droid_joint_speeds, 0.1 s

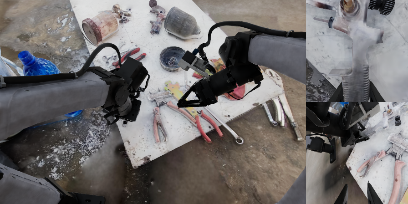R joints 12 115 80 -69 -58 -49, 292 -42 114, -29 81 -51, 67 -21 -71, 27. L joints -27 98 53 -37 -10 -16, 288 140 17, 21 9 -97, -16 -98 -13, 37. Camera 54 -7 562, 46 10 -88, 11 -99 -5

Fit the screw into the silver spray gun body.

[0.00, 0.00, 0.00, 0.00, 0.00, 0.00, 0.69, -0.01, 0.01, -0.01, 0.01, 0.01, -0.01, 0.39]
